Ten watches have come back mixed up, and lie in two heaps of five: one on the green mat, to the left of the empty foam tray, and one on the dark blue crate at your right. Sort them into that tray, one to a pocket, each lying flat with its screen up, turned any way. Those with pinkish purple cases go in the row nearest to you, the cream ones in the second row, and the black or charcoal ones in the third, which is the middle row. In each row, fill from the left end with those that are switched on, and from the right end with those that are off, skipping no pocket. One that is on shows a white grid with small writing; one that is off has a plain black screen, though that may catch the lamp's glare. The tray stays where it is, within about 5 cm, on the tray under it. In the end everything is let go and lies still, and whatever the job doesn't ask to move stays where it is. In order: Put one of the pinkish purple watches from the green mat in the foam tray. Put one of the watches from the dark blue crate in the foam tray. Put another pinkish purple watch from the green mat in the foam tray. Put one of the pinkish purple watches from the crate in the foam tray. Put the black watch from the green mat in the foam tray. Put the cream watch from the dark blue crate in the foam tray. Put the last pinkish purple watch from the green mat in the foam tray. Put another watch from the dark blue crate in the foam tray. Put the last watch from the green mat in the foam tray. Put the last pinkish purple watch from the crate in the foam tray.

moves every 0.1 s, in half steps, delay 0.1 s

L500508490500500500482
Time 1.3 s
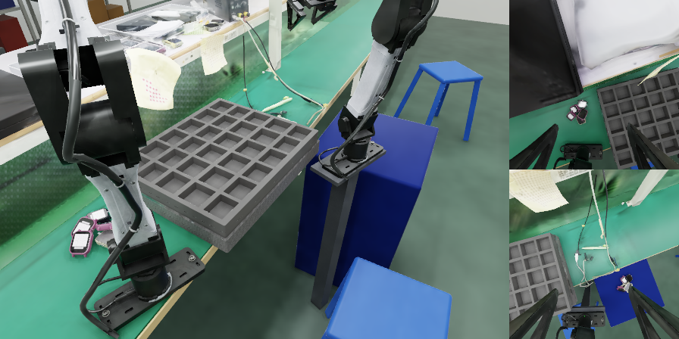C538 R535571503470588536576499565092 L420571403470588535576500565092

L501518482500500500482
L507540450496510498491
L511552422496520498500
L514568399496538495500
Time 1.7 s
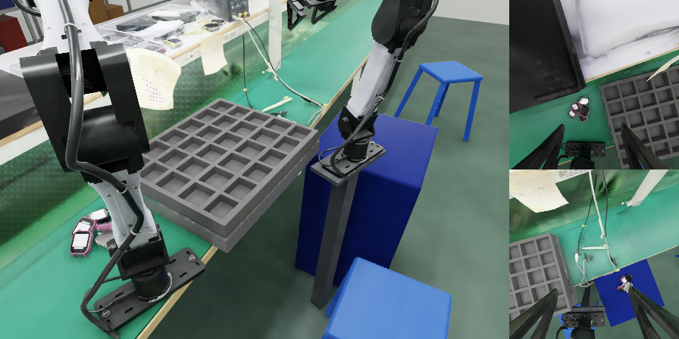C538 R535571503470588536576499565092 L420579395472591530577502564074

L517578397497554492500
L515582411500566493500
L514580429506574495500
L508574444514576499500
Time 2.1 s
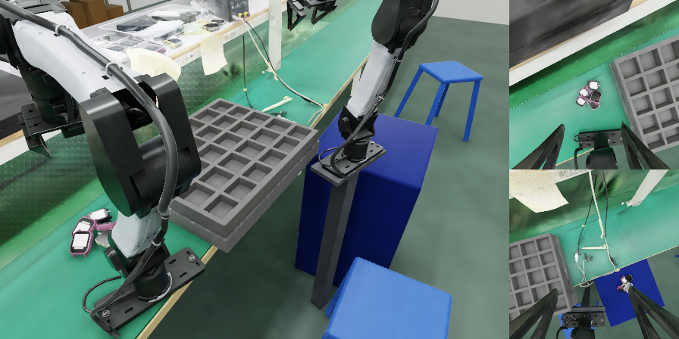C538 R535571503470588536576499565092 L420592376482594529584500554074

L502568453524578505500
L491572459528578511500
L484578462533578517500
L469586469535572523500
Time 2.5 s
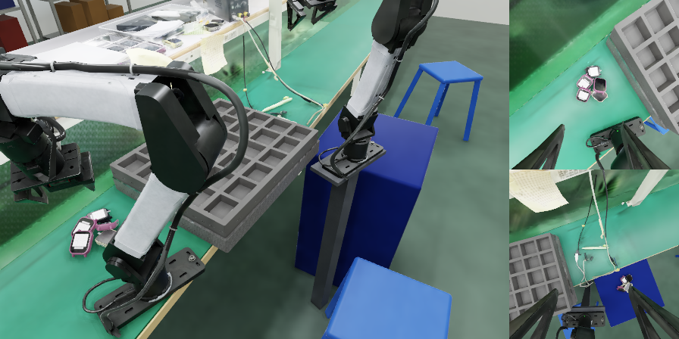C538 R535571503470588536576499565092 L419607363495593538595492531074

L455592471536566528500
L467576493528550524500
L483556513521536521500
L493528523515522516500
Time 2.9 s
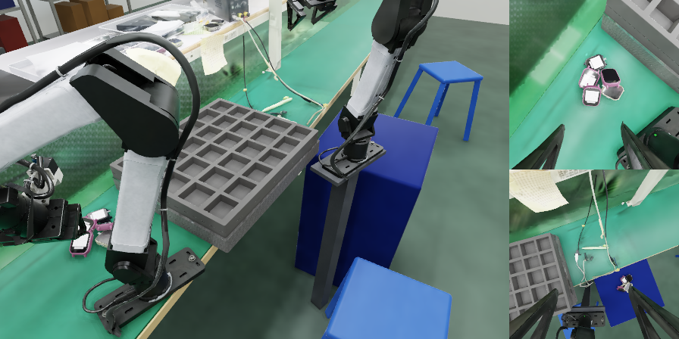C538 R535571503470588536576499565092 L413626357502587550600496503074

L497514522512510509500
L498504517511504504500
L499498516510504503500
L498496514510502503500
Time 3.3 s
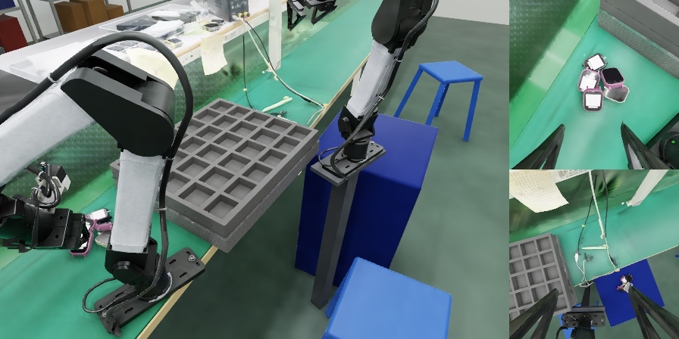C538 R535571503470588536576499565092 L413628358501586551600499500074

L495496514508502504500
L497496512508502504500
L497494512507502502500
L498494511507502502500
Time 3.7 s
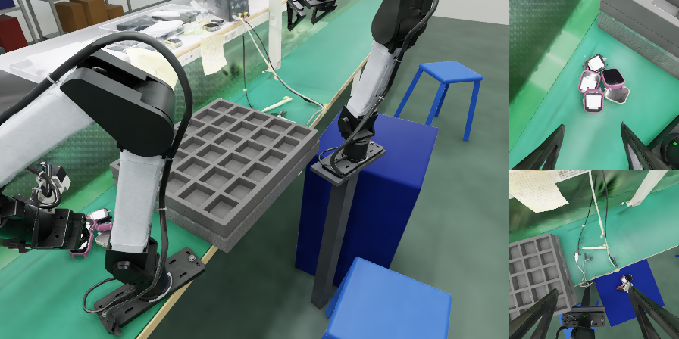C538 R535571503470588536576499565092 L413628359501585552600499500074

L498496507
L498498504
hold
hold
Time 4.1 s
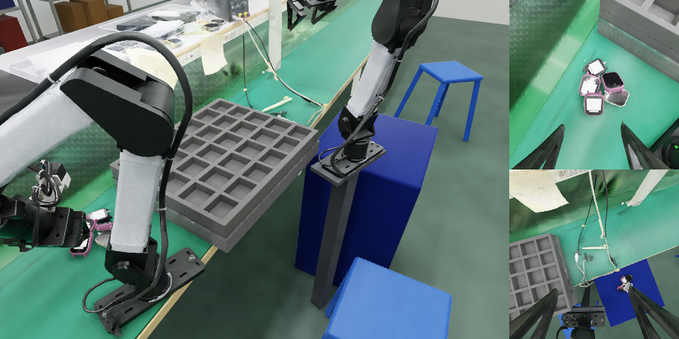C538 R535571503470588536576499565092 L412627360500584554600500499074

hold
hold
L500512503504500499500
L500522507507500500500
L504540515516502498500
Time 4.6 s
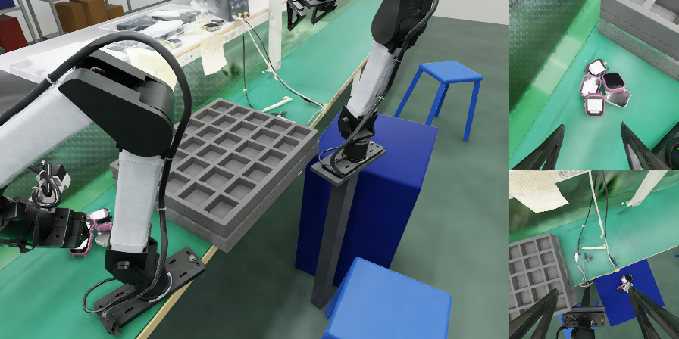C538 R535571503470588536576500565092 L412629360500583556600501499074

L503552520523502497500
L504548522520502497500
L504538522513500497500
L501522517507498500500
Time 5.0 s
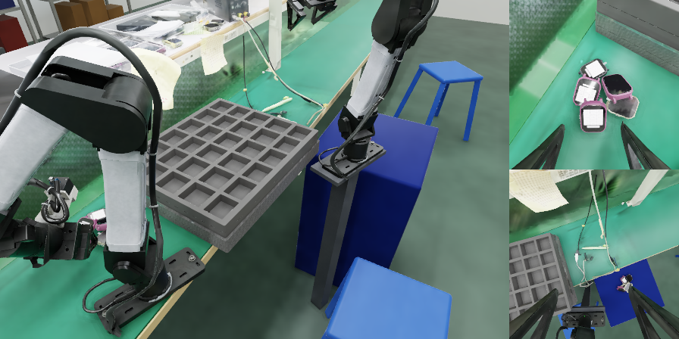C538 R535571503470588536576499565092 L412638363502578562600501497074

L503514513
L503508508502496496500
L501506504502496496500
L502504503502496496500
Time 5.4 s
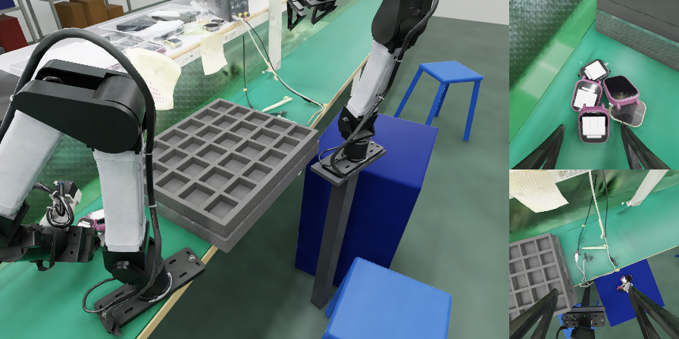C538 R535571503470588536576499565092 L412640365501577564600502496074

L501502502502496496500
hold
hold
hold
R508510501500500500474 L500500500500496497461
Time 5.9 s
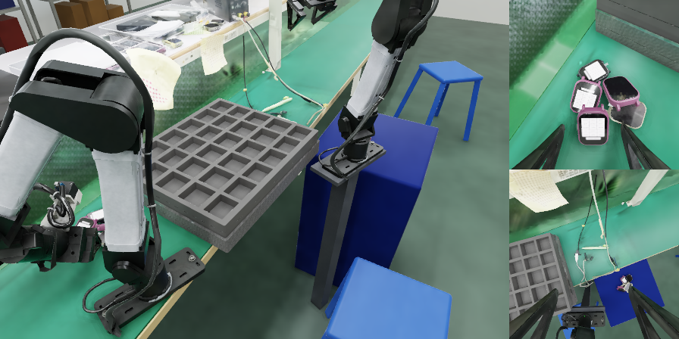C538 R535571503470588536576500565092 L413641365501577564600501497074

R520520503500500500474 L500500500499498498461
R549548505502506496488 L500500500499498498482
R576564505504510495500 L500500500499500498494
R598582503504516489500 L500500500500500500494
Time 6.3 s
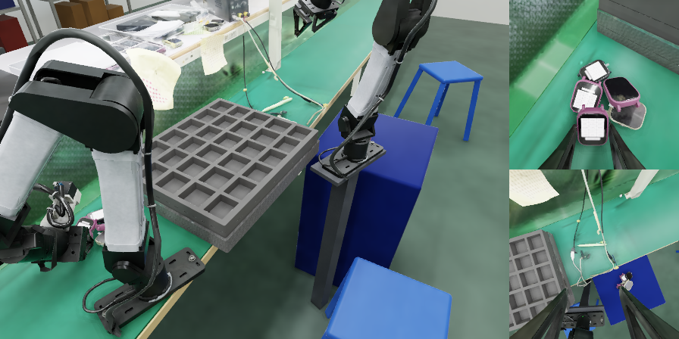C538 R541578504474590535579499561066 L413641365501577564600500498041

R605592505503520485500 L500500500498500501494
R608602506501524482500 L499490498498502501504
R613604507499528478500 L500480497
R616606507495530476500 L502454496496504501500
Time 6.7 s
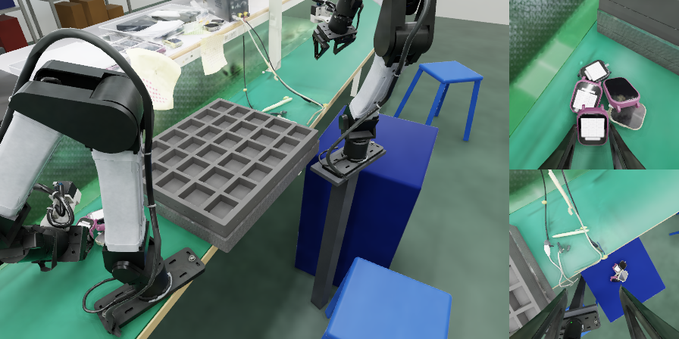C538 R560598506488592537589493546066 L414640365503576564600498498041

R616606507493532475500 L499428496492508503500
R616608507489532476500 L510400513484518505500
R616612507486534475500 L530388530474528502500
R612620508481532479500 L554400544468530501500
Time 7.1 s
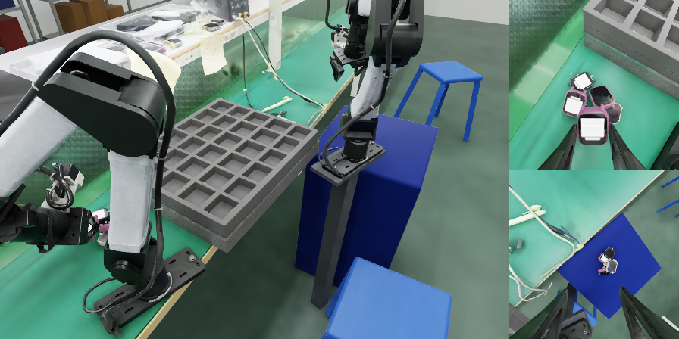C538 R579617509505594534595485527066 L421626369515579560599491487041

R608624503481530482500 L565420549464526502500
R597624502482524486500 L574444544464520502500
R586624500483520488500 L572456538464512505500
R557602499488510491500 L572468528466508508500
